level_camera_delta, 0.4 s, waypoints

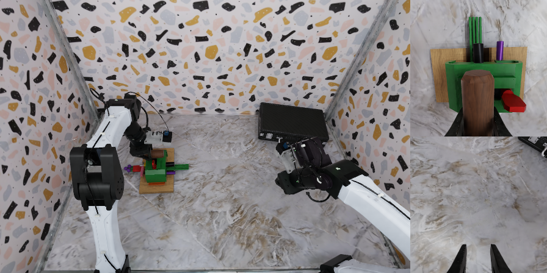R 268 674 417, -21 85 48, 91 -1 41, 28. L -188 729 550, 29 96 6, 7 4 -100, 30. Camera 848, 2 75 66, 100 -3 0

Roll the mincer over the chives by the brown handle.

R500500500500500500501 L502510502501500502470
